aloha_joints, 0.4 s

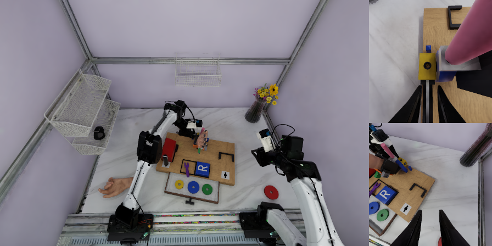R joints -8 48 51 -50 -19 -19, 253 -283 219, 68 22 -70, 31 -95 0, 30. L joints -23 149 142 -73 38 77, 446 -1 80, -13 -61 -78, -97 23 -2, 30. Camera -119 71 883, 63 -2 -77, -2 -100 1
[-0.401, 2.601, 2.474, -1.279, 0.658, 1.342, 0.31, -0.145, 0.841, 0.894, -0.866, -0.327, -0.325, 0.31]

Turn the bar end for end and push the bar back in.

[-0.364, 2.528, 2.402, -1.290, 0.651, 1.348, 0.31, -0.145, 0.841, 0.894, -0.866, -0.327, -0.325, 0.32]
